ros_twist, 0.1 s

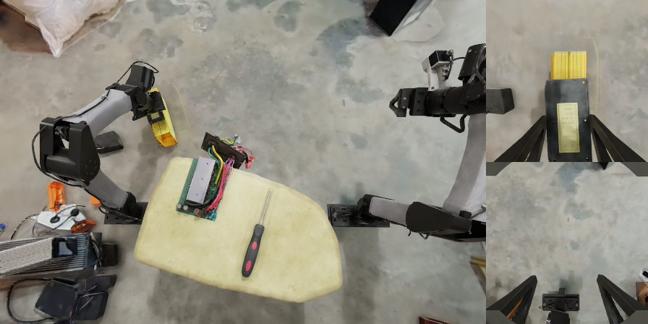R 269 -439 404, 47 1 -88, 0 -100 -1, 92. L 395 365 158, 38 15 -91, 35 -94 -1, 62. Camera -76 2 985, 29 1 -96, 1 -100 -1

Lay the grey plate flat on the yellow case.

right_twist: {linear: {x: 0.000, y: 0.000, z: 0.000}, angular: {x: 0.00, y: 0.00, z: 0.00}}
right_gripper: {position: 0.092}
left_twist: {linear: {x: 0.000, y: 0.008, z: -0.063}, angular: {x: 0.00, y: -0.03, z: 0.00}}
left_gripper: {position: 0.021}
